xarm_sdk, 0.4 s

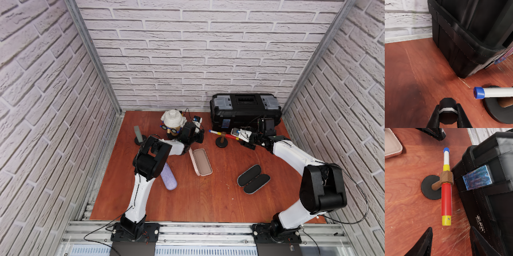R 428 -197 146, 60 40 -70, 80 -32 51, 47. L 522 10 69, 73 -50 -46, -46 -86 21, 19. Camera -116 73 900, 62 -1 -78, 1 -100 2
right.set_servo_cartesian([428.4, -196.7, 146.2, 144.0, -30.5, 88.6])
right.set_gripper_position(436)
left.set_servo_cartesian([521.8, 9.7, 69.0, 155.6, -59.8, -6.6])
left.set_gripper_position(179)

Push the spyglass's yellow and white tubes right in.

right.set_servo_cartesian([425.6, -195.5, 150.3, 145.2, -30.9, 89.1])
right.set_gripper_position(427)
left.set_servo_cartesian([525.9, 9.1, 79.7, 153.9, -62.0, -5.0])
left.set_gripper_position(47)
